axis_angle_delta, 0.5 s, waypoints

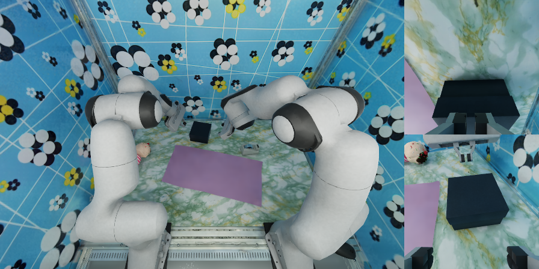R 546 -45 126, 18 59 -79, 94 -34 -4, 69. L 615 189 96, -14 -62 -77, 97 -24 1, 7. Camera -114 66 881, 63 1 -77, 0 -100 -1

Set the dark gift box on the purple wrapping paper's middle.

right position: 2.4 2.3 -2.5; rotation: 0.44 -0.37 0.82 6.4; gripper: 7.0
left position: 0.4 -0.4 -0.1; rotation: -0.64 0.55 0.53 2.7; gripper: 0.9
